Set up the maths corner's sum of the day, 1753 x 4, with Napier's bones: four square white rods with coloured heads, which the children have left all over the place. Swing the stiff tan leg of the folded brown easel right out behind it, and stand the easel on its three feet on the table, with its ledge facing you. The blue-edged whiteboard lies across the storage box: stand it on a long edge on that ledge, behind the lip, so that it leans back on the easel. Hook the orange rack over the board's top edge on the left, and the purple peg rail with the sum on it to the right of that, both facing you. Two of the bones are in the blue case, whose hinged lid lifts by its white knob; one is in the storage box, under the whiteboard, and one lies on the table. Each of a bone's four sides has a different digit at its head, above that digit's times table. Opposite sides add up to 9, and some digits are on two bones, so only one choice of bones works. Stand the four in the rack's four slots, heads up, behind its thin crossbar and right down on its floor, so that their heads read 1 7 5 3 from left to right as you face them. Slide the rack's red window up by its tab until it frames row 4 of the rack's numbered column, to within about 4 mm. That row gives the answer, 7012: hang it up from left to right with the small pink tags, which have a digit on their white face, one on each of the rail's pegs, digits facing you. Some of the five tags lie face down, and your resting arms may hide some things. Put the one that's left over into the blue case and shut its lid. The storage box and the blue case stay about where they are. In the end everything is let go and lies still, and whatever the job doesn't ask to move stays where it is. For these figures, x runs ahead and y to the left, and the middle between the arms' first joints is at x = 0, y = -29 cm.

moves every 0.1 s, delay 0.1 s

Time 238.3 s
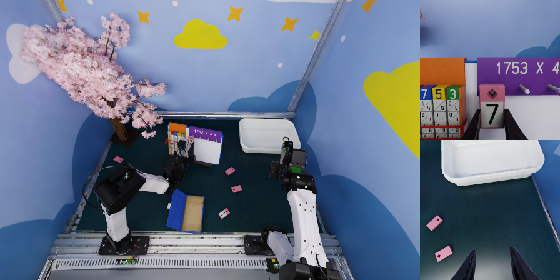C551 R577672352513575565598501479038 L479677392525496597597500475027

L502502504
L502503503
L501502501
hold
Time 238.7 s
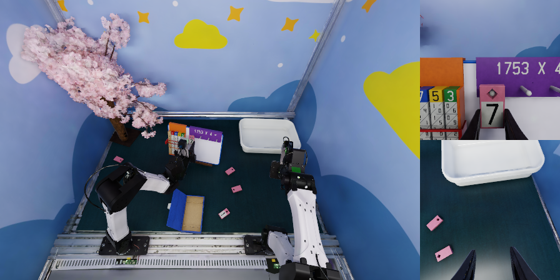C551 R577672352513575565598501479038 L479678393525496597597500475027

hold
L501502503
L502503506
L503504508
L502504508
L501503505
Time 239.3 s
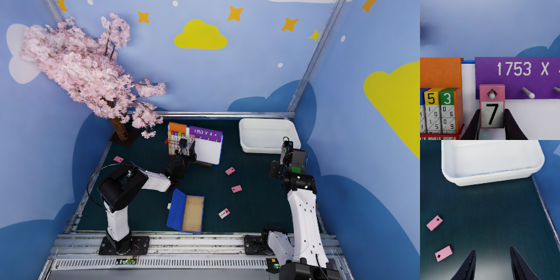C551 R577672352513575565598501479038 L480678395525496597597500475027

L501502502
hold
L501502500
L501502500
L501502500
L501502500
L500502500
L500502500
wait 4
L500502500499500501516
L500501500499500501516
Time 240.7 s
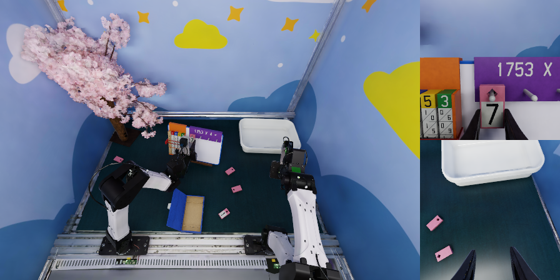C551 R577672352513575565598501479038 L480678396525496597597500475027

L500501500499500500515
hold
hold
L500498500
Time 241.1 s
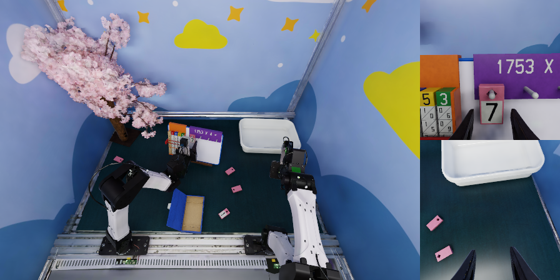C551 R577672352513575565598501479038 L480679396525498597597501475042

L497498490
L495498481
L491499472
L489492469501499499500
R490506497497497500500 L478481472497497499500
R481511493494494501500 L466476477493494501500
